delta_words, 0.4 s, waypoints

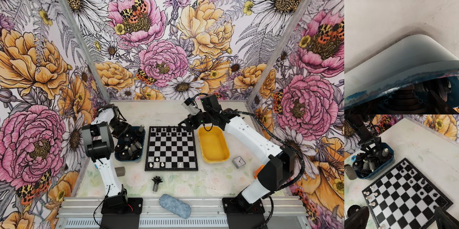R 73 627 481, -69 64 35, 59 20 78, 92. L -282 825 504, 30 95 -4, 50 -12 86, 65. Camera 887, 1 77 64, 100 -1 0

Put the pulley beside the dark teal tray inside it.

R right 0 tipaway 0 open 1 L right 10 up 8 near 4 ccw 1 tipright 3 close 42
